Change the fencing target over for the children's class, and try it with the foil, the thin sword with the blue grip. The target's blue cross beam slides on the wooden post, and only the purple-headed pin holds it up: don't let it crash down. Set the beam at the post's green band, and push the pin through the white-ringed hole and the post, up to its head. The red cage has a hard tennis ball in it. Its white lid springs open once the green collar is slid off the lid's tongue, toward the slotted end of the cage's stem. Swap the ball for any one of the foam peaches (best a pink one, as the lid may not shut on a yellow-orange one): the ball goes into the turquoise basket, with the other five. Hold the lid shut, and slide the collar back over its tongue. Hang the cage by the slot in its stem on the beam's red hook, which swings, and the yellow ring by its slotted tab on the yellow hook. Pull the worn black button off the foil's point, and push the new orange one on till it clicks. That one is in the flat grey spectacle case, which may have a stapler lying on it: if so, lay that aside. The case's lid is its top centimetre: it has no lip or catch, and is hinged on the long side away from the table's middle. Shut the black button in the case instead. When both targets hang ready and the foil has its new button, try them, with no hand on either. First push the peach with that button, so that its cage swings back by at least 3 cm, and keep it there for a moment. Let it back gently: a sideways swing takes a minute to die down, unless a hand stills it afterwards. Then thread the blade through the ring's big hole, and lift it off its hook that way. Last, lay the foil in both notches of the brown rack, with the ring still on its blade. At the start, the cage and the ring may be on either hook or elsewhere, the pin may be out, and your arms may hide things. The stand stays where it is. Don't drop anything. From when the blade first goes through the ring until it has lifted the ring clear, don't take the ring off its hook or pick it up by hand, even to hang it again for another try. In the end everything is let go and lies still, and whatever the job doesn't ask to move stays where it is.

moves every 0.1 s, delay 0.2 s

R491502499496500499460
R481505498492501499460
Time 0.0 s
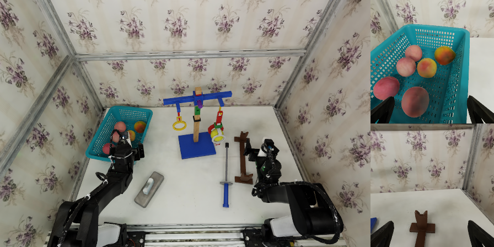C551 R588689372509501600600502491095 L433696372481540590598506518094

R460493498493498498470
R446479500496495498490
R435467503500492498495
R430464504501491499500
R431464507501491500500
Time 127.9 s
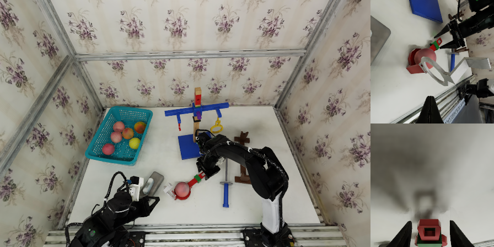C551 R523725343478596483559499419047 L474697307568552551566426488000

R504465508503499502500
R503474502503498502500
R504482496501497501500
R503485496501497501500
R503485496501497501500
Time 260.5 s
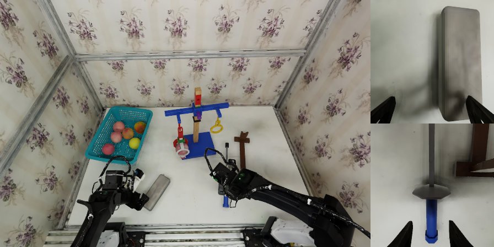C551 R549713323503595531599501487045 L449720320535587536586485450092

L491484507501505498500
L489485508501504498500
L489486508501504498500
L488487510501503498500
L487489511501502498500
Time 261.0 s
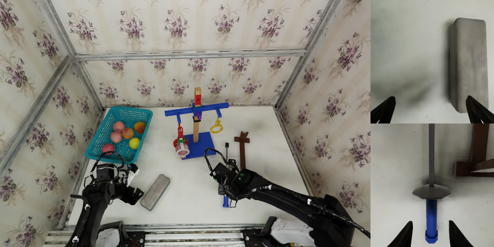C551 R549713323503595531599501487045 L443716324535587536586486451092

L493491507
L498493503501502498500
L503493501501503498500
L503493500500502497500
L503493500500502497500
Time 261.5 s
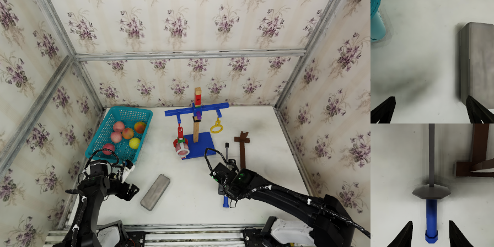C551 R549713323503595531599501487045 L438714327534587536586486451092

L503493500500502497500
L503495501
L503498500
hold
hold
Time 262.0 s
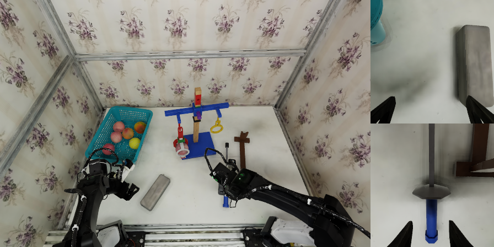C551 R549713323503595531599501487045 L439713327536586536585485449092

hold
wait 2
L502493494498499500500
L505487488495498499500
L508477487495498499500
L509472488497498500500
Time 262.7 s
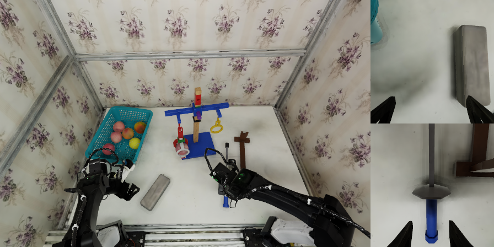C551 R549713323503595531599501487045 L439712326538586535585483449092

L509473493500499501500
L507476497502500502500
L503487498
L500495498
L499501497
